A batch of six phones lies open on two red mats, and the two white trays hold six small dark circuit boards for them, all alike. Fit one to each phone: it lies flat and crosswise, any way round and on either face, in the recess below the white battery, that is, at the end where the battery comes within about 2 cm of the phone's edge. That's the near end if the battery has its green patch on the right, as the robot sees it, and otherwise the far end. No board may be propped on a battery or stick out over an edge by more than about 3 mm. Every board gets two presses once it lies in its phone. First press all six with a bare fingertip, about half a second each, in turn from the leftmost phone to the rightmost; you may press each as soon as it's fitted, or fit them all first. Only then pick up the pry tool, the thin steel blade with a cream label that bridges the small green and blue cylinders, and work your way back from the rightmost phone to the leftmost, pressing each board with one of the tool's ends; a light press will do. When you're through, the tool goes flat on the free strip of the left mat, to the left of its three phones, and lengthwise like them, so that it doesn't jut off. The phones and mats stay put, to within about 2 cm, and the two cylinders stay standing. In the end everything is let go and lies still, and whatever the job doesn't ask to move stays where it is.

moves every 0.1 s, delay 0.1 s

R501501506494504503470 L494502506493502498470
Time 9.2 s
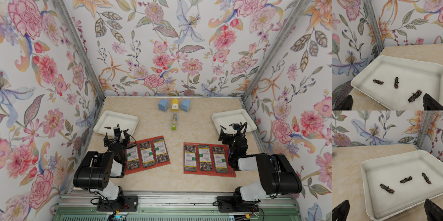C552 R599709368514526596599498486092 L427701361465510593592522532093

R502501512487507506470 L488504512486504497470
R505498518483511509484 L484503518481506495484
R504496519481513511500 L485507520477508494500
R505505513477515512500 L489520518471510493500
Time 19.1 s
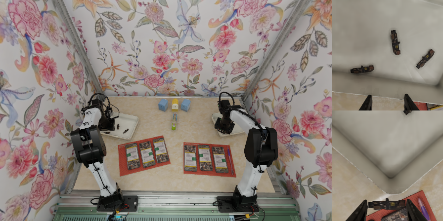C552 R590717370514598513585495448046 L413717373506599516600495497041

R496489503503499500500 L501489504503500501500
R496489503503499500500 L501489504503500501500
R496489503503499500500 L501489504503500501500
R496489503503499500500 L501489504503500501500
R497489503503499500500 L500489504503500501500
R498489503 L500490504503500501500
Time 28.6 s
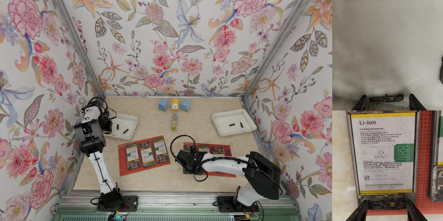C552 R536731314502597526600500491046 L401732377501600500600499502055

L500502499
L500502499
L500502499
L500502499
L500502499
L501502499
L501502499
L501502499
L501502499
L501502499
L501502499
L501502499
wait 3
R500500501500500500514 L500501500495500499500
R500500501500500500510 L500501500492499498500
R500500500500500500506 L500502500490500498500
L502502497489500499500
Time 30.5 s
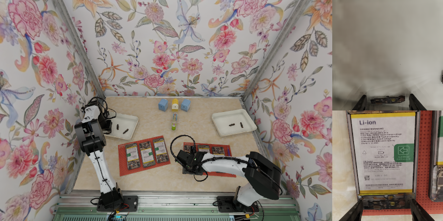C552 R536731314502597526600500491057 L401732377501600497600499503055

L503502494489499499500
L502503493490499499500
L503504493493499499500
L504505493495499499500
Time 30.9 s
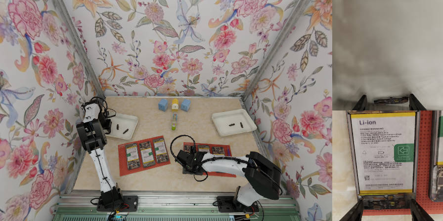C552 R536731314502597526600500491056 L399732377502599489600499503055

R500487500501502500505 L504505494496499499500
R500474501501504499505 L504505496497499499500
R506462507502509499500 L504505496497500499500
R513454512503514499500 L504505497497500499500
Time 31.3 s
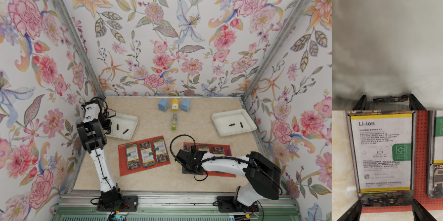C552 R536728314504597525599499489061 L400732377502599488600498503055

R522455514503516498500 L503505497
R534468519502518496500 L503505497
R541481522502517495500 L503505498
R545489525502517495500 L503504498
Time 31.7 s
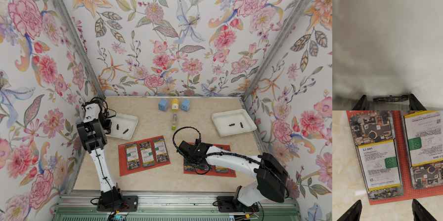C552 R540717320506596526597501474061 L400732376501599487600499503055

R533491519502512496500 L502504497
R531492519503511497500 L502504498
R532493522503511497500 L502504498
R537493527503513497500 L502504498
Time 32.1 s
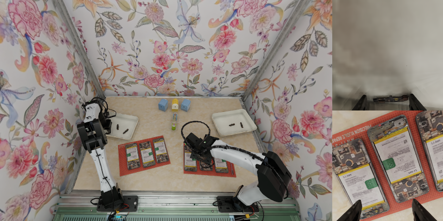C552 R551717327514596525591498459061 L400732376501599486600499503055

R530493522503509497500 L502504498
R528493522504508497500 L502504498
R528493524504509497500 L502504498
R534494530504512497500 L502504498
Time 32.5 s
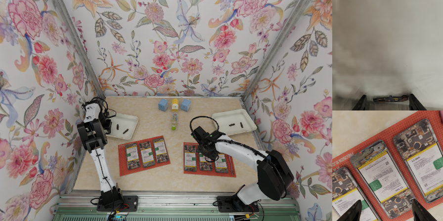C552 R561716334519595523584497446061 L400732376501599486600499503055

R528494526503509497500 L502504498
R527496526503508497500 L502504498
R528496527503509496500 L502504498
R533495532503511496500 L502504497
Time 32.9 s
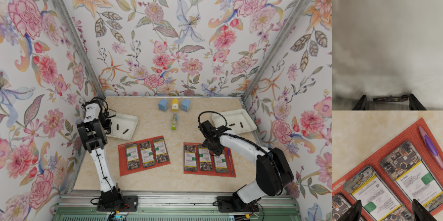C552 R570716341523595521576496435061 L400732376501599486600499503055

R527495527503509497500 L502504498
R527495526503509497500 L502504498
R529496527503509496500 L502504497
R534496532503511496500 L502504498
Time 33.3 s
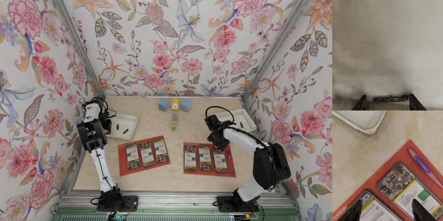C552 R579716348527594519567496426061 L400732376501599486600499503055

R529496525503509496500 L502504498
R528496525503509496500 L502504498
R530495526503510496500 L502504498
R535496531503513496500 L502504498
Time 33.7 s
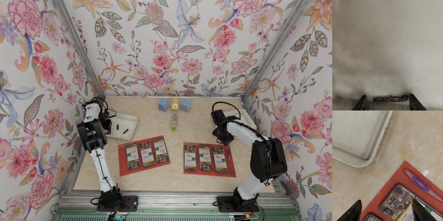C552 R588716356531594517557496418061 L400732376501599486600499503055

R531497523502511496500 L502504498
R530497521501511496500 L502504497
R531497522501512496500 L502504498
R536496527501514496500 L502504498
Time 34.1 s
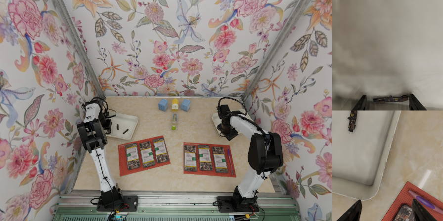C552 R597716365534593515547497412061 L400732376501599486600499503055

R532497519501512496500 L502504498
R531498517500513496500 L502504498
R531498517499513496500 L502504497
R536498523500515496500 L502504498
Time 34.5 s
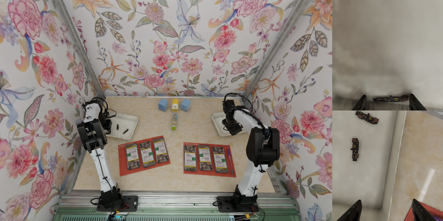C552 R607716373537592513535499406061 L400732376501599486600499503055

R531499516499513496500 L502504498
R533499513499513496500 L502504498
R532499515498514496500 L502504497
R536499521499515496500 L502504497
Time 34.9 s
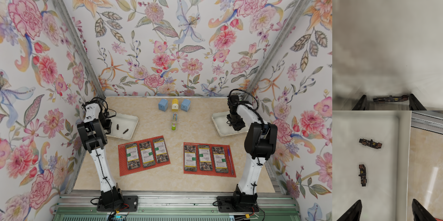C552 R616716381540591509522500403061 L400732376501599486600499503055

R530500514498513496500 L502504498
R530506508497513496500 L502504498
R527509506496513496500 L502504498
R527511510497513497500 L502504498
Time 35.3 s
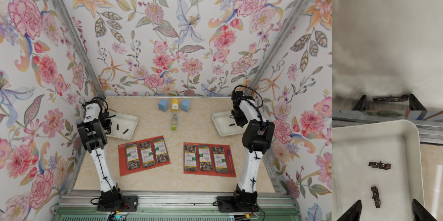C552 R625716390542590506510502400061 L400732376501599486600499503055

R525512507497512497500 L502504498
R519509499496509497500 L502504498
R513509494496507497500 L502504498
R508510493496506497500 L502504498
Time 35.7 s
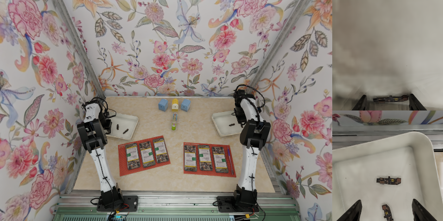C552 R632720394544590502499502400061 L400732376501599486600499503055

R507512495497505497500 L502504498
R507513497498504497500 L502504498
R507512497498504497500 L502504498
R507512497498504497500 L502504498
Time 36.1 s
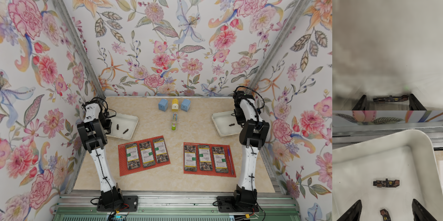C552 R632722394544590499496501400061 L400732376501599486600499503055

R507515497498504497500 L502504498
R507514498498503498500 L502504498
R507510498498503498500 L502504498
R507508497498502498500 L502504498
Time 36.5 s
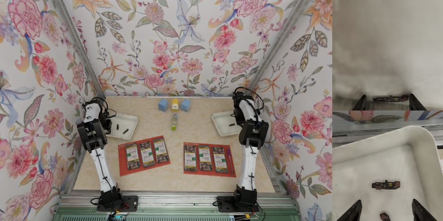C552 R632725394544590498494501400061 L400732376501599486600499503055

R507506498499502497500 L502504498
R507503498499502497500 L502504498
R506503498499502497500 L502504498
R505503497 L502504498
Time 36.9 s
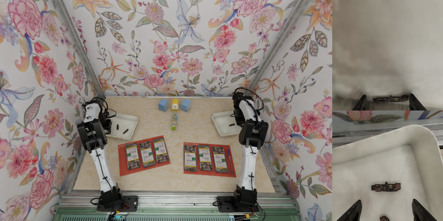C552 R633726394545589498493501400061 L400732376501599486600499503055

R504503498 L502504498
R502502499 L502504498
L502504498
L502504498
